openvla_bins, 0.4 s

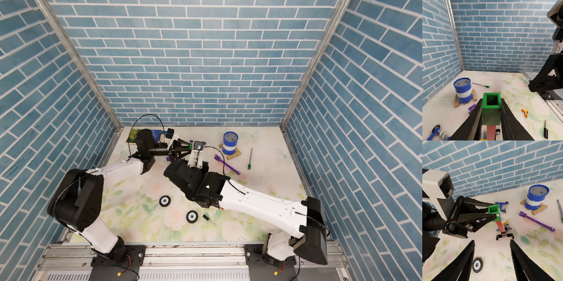R -77 82 621, -17 -34 92, 96 14 23, 58. L -87 34 687, 100 -3 6, 7 75 -66, 26. Camera 801, 1 -64 -77

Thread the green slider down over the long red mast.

128 128 128 128 128 128 164 128 134 134 127 128 128 71
